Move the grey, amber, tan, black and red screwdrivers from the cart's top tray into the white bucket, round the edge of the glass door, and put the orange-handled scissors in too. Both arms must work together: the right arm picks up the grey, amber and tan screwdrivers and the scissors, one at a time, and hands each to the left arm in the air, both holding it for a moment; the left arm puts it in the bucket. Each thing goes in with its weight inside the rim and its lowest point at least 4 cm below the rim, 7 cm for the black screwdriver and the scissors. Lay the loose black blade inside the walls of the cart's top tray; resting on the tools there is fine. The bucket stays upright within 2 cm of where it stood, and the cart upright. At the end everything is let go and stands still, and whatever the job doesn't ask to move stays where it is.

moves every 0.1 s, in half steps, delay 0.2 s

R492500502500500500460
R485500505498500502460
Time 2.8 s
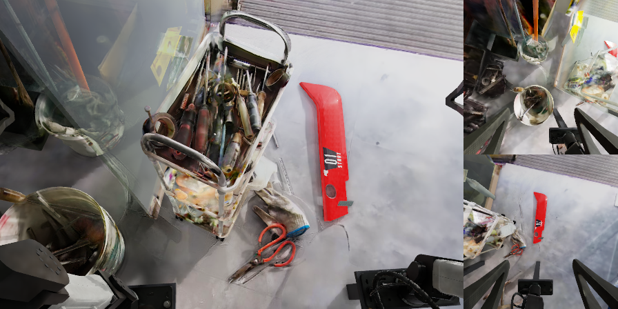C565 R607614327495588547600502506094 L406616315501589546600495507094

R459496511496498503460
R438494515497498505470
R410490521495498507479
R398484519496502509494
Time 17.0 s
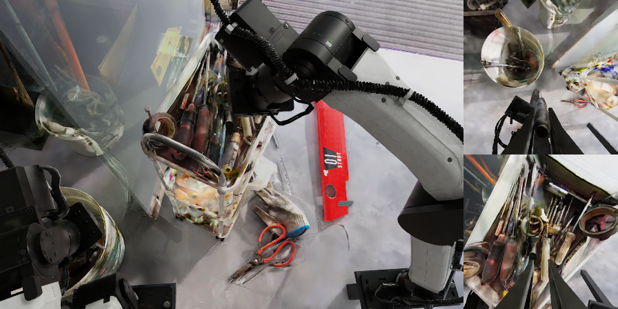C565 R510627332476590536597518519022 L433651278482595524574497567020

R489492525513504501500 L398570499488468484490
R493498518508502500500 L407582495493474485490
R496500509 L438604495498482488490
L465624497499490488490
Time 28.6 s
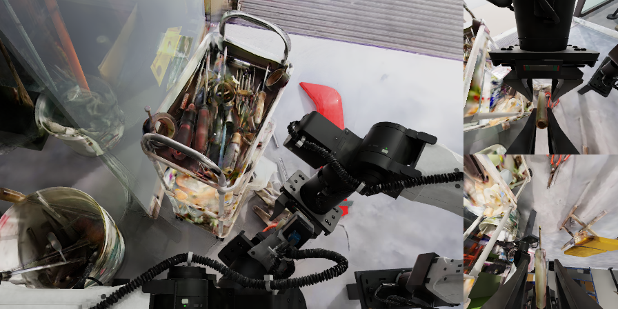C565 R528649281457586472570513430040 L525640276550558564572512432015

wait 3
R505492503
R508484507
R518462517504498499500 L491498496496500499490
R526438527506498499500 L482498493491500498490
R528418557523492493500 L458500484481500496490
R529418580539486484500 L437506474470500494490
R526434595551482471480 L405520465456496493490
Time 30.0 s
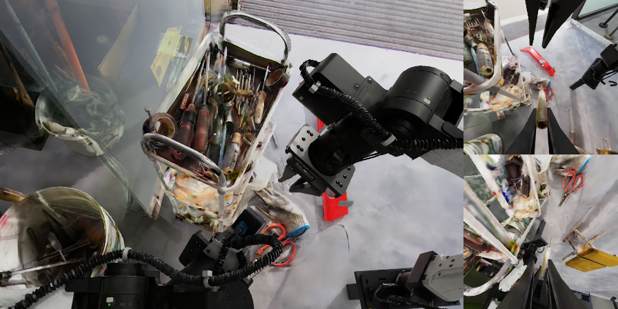C565 R528629299464593498577529443020 L506637273554564555575491435015

R523458620567478451500 L356568497446450507490
R514464626567478447500 L370564503453442508490
R504470628568478443500 L384562504459438509490
R486494630561480442500 L400556501465440507490
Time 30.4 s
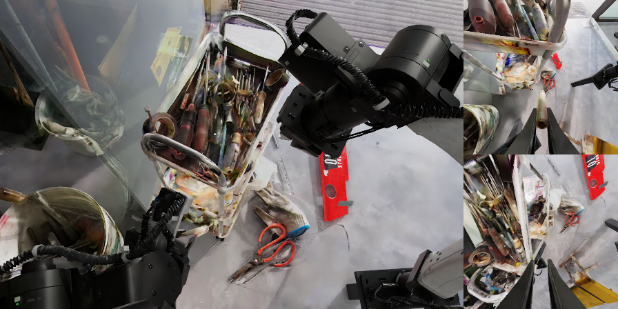C565 R528621317479594527586531460020 L482642277540573555590478463015

R474516628555482441500 L410552500471440506490
R470532612544486448500 L418546501474442503490
R471538596535488454500 L425542503478444505490
R476524572528492468500 L427538505480444504490
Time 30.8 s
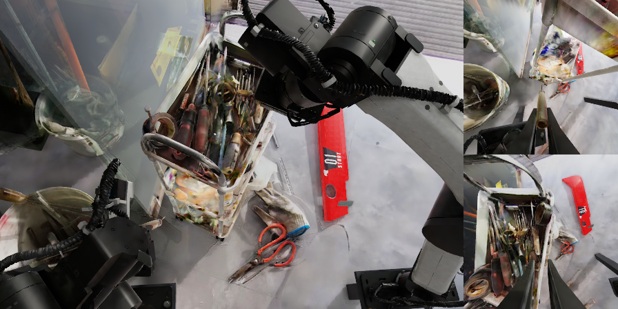C565 R523623334497587549595518474020 L463649280513581558598480507015

R477508556525494481500 L430536507482446504490
R485498538520496488500 L427536511482444502490
R489494527515496493500 L424536520484444501490
R488494523511498494500 L421534531485446499490
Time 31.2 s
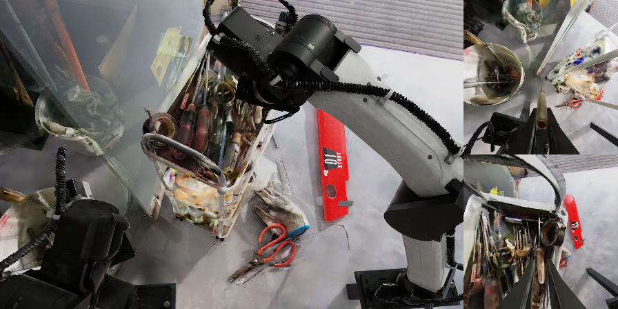C565 R521628341506583556597507478020 L447654280486585551587487547015

R490498520509498496500 L414532538490448500490
R492500518509498494500 L401530543494446499490
R497506513507498492500 L391530547496444501490
R497506513505498493500 L378532552496444503490
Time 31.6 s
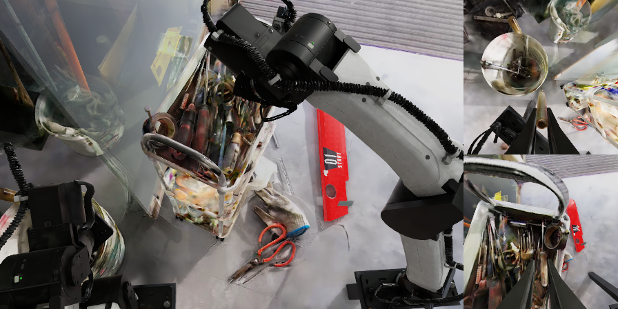C565 R520626342505581558597508479020 L432659281467589532563496577015

R494508509 L368532554497444505490
R495508507 L368544552500446510490
R495498503 L368550552505448515490
R498488500 L392564551512458518490
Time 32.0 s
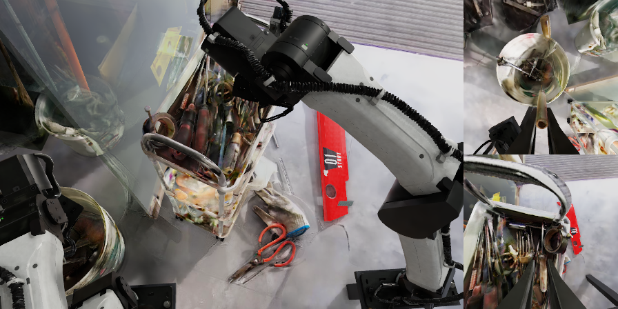C565 R520628344509580559598504480020 L414669284462592508536506593015

R498488500 L413586545513468516490
R500494500 L446606534515480511490
R500494500 L470624521512486508490
R500494498 L478622521514490507490
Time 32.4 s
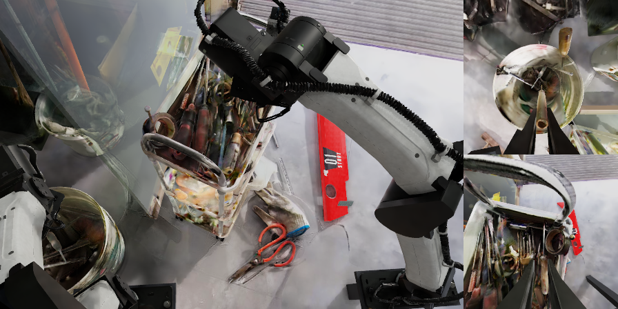C565 R520628344508580560598505480020 L402683288457590501521509597015

L477616525514492509490
L476594530517494511490
R502502498 L476576530517496511490
R502502498 L477562527517496511490
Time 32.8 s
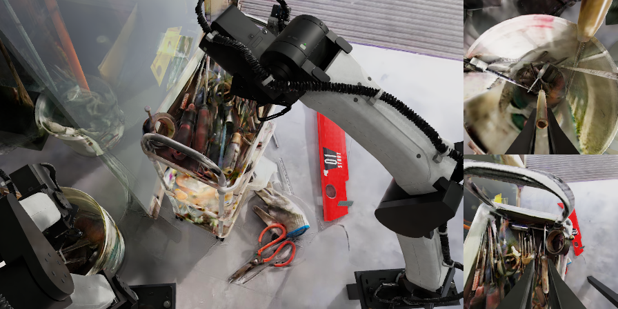C565 R519627344507579560598506480020 L402703287458591499519510598015

R502502498 L482558522514496507490
R502502498 L487550515511496506490
L492542510509496504490
R502502498 L493526508509496502490
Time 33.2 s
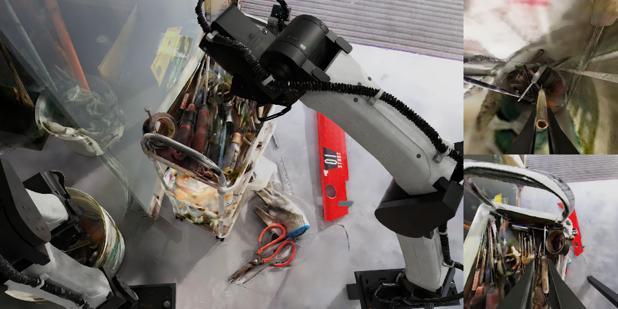C565 R519627344507579560598506480020 L401713289455589502519507598015

L495518505506496501490
R502502498 L498512500
L501514496
L505516493501496496520
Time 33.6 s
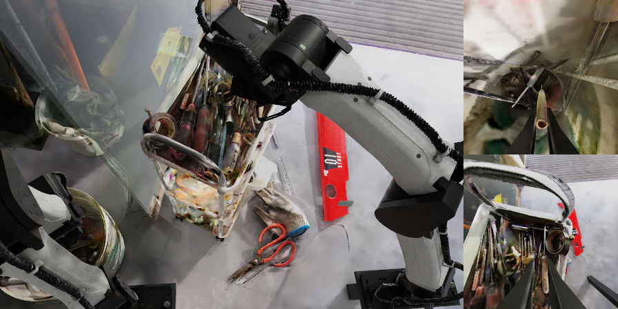C565 R519627344507579560598506480020 L399714291453588505519504598015

L505516493499496496520
L507514492499496496516
L505510495
L504504497
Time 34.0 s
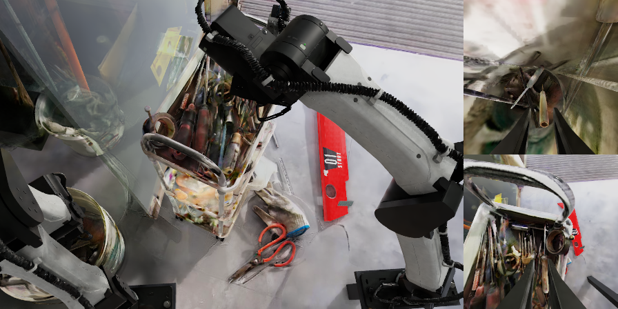C565 R519627344507579560598506480020 L399715291453588504517505598033

L504502499
L504502499
hold
hold
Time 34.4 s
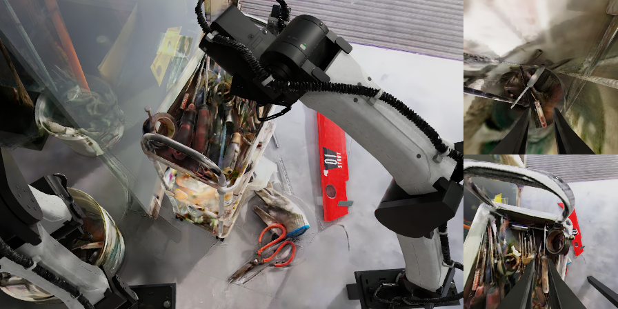C565 R519627344507579560598506480020 L399716290453588504516504599033

hold
hold
hold
hold
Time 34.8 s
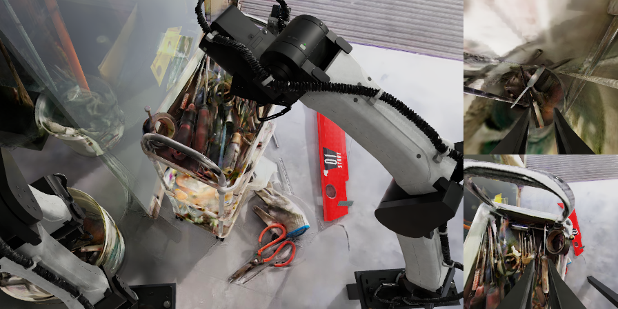C565 R519627344507579560598506480020 L399716290453588504516504599033

hold
R502510498498500498500 L502492500500502498506
R503518495497500496500 L502482500500502498506
R505534493494500491500 L502454500
R507540492492502489500 L500426502
R503530495494502493500 L499396504
R502534498494502493500 L500388500
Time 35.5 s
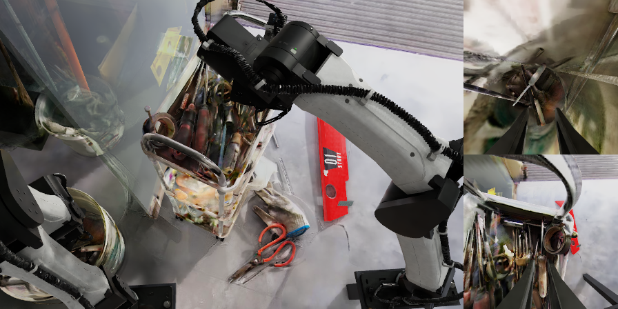C565 R520632343511581557598500481020 L400712290453588504516504599039

R502542500492502491500 L505386497
R500540500494502491500 L507384494495502495500
R498532500495502495500 L520386490495506495500
R498528502497502495500 L532386485495512495500
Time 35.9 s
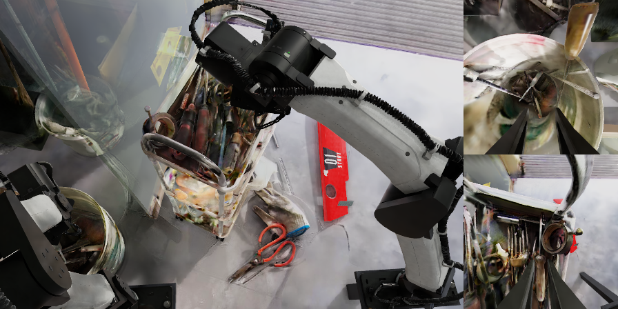C565 R521634343513582556598497481020 L398694292451587507516501599039

R498522502 L552392483497520495500
R498520502 L564396485499528496500
R498520502 L583406487502540498500
R498518502 L595416486504548497500
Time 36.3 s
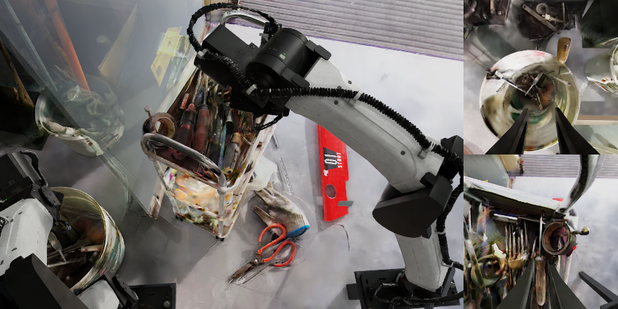C565 R521635343514582555598496481020 L403678290451587511520499598039

R498518502498502498486 L603426487506554501500
R500514502498502498486 L607434486506558501500
R500510502498502498491 L609442483507560503500
R500510502498502498491 L607448482507560503500
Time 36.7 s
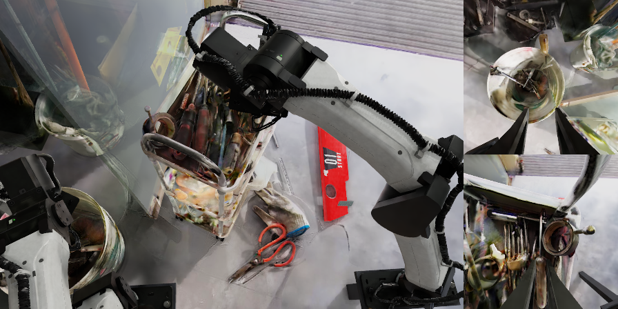C565 R521636343515582555598495480015 L417666290454584528543493590039

R502500500500502500491 L600448481507560503500
R502490500501502504490 L594446482507560505500
R503466495504500509490 L588440484511558504500
R506442491507500513490 L583438485513558503500
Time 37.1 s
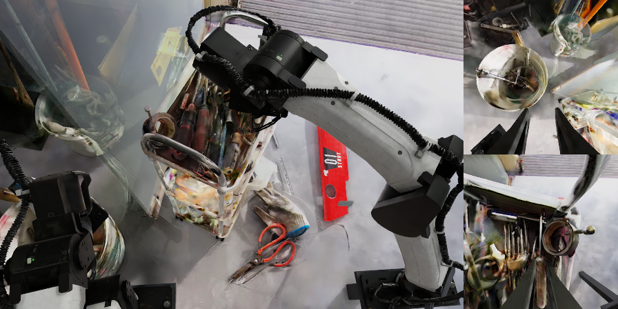C565 R521636343515582555598496480015 L433660288465582546569490572039

R513414475508502521490 L570440483513552503500
R522384461510504529490 L564440483515548505500
R540366428504506538490 L560438485517548505500
R559348402500508549490 L558438486519546502500
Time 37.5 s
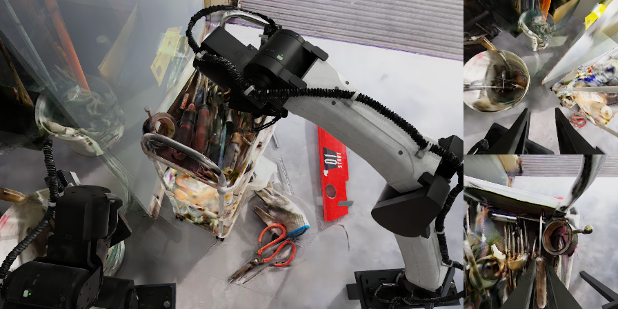C565 R521635342514583554598497479015 L448654287484580558590487542039

R574370374487514554490 L553436489521542502500
R579412359473518555490 L553436491521544502500
R556474356455520550490 L555436490520544500500
R530520359445520548490 L558436492520542500500
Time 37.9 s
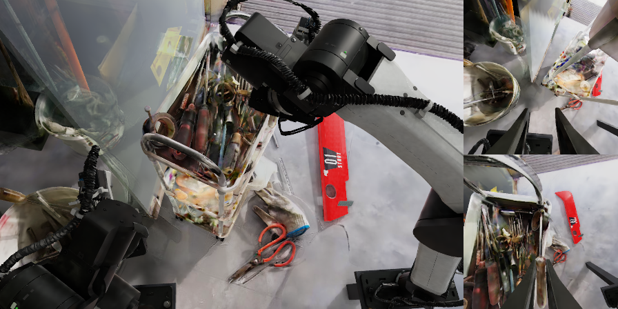C565 R529620327500586551595517472015 L461648286503576564599487510039

R500546365438518548490 L563438489520544500500
R483554371435518550490 L567440488521544502500
R464544379438520556490 L570440483520542500500
R453538383439520560490 L574438481522542499500
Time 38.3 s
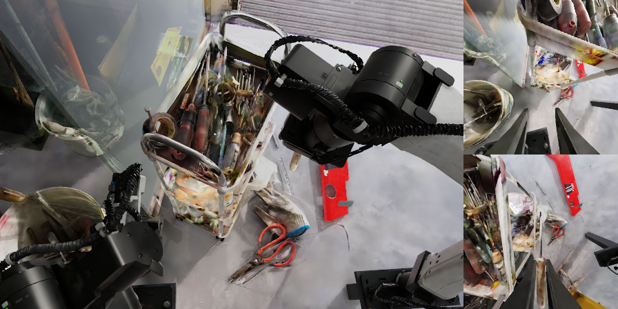C565 R535632308494597522588515455015 L474642283523573565597488479039

R448532386439520560490 L579438477524540497500
R444528389441518559490 L585438476526536497500
R443512404446516556490 L594438478527532494500
R446498417454514553490 L600438481527526490500
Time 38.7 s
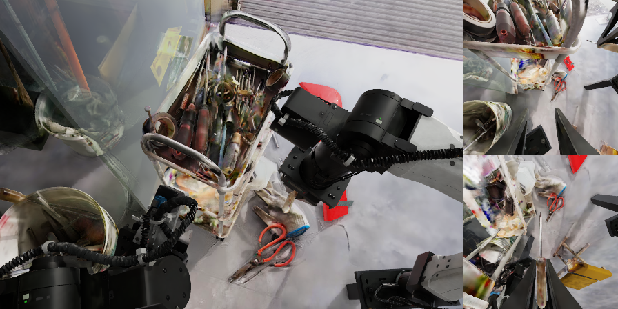C565 R533647291480598492578511439015 L487639277537571560587496452039

R451478441467508546490 L607442484527522490500
R458466456478504539490 L611446483529520490500
R467454470489502533490 L613452484529520490500
R475450479494500530490 L612460487527520490500
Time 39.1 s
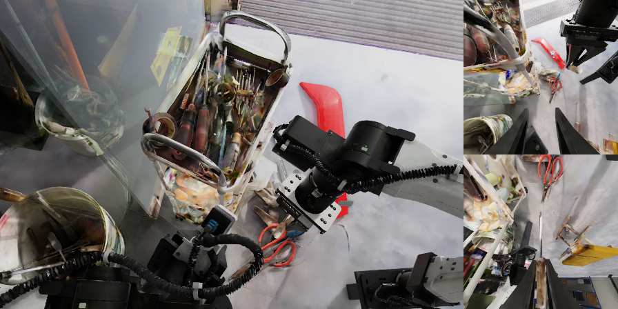C565 R530654282468591474572505430015 L502637272542568560579505439039

R482450483497498525490 L597468504522514487500
R487452486499496523490 L585472517519512484500
R489454488500496520490 L568476531515508483500
R489454488500496520490 L553488540512504487500
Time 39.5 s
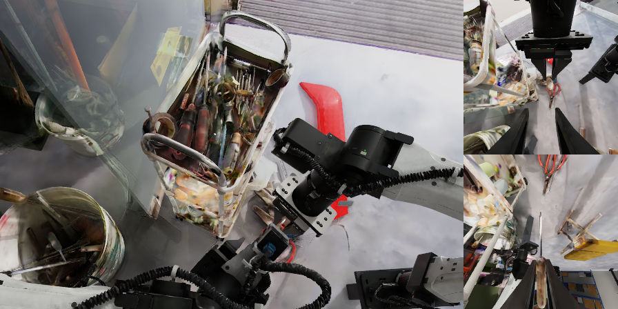C565 R528654281464589473570506429015 L517639270546565561573513432039

R492460489502496518490 L540498535508504490500
R494472493501498512490 L536498523506506491500
R495486497501498506490 L529490510504508491500
R496496501 L521484504504508491500
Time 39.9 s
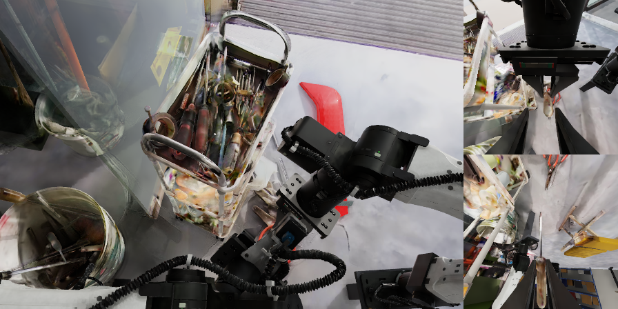C565 R527649279458586472570511430015 L522641276546561564574513434039

R496498503 L516482501503506493500
R496498503 L511484502503504493500
R496498503 L509484502503504495500
R496498503 L509484502503504493500
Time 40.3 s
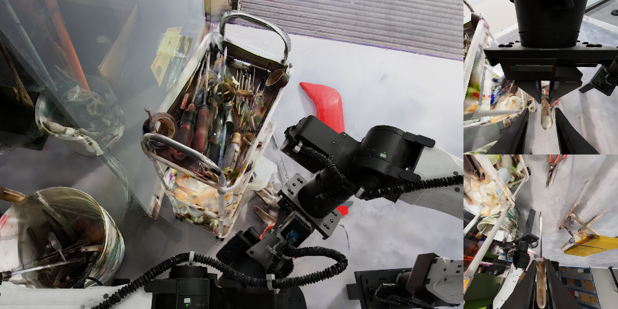C565 R527648279458586472570511430015 L524641276548560564573513433039

R496498503 L506486501503502495500
R496498503 L504488499
R496500503 L502490500
L500492500
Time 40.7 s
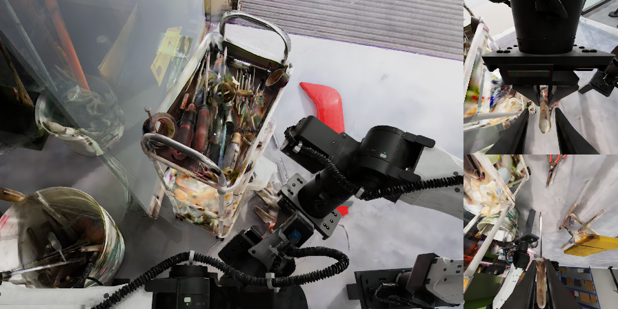C565 R527648279458586472571512430015 L525641277549559564572513432039

L500492500
L500492500
L500492500
L500492500
L500492500
L500492500
L498494502
L498494502
L498496502
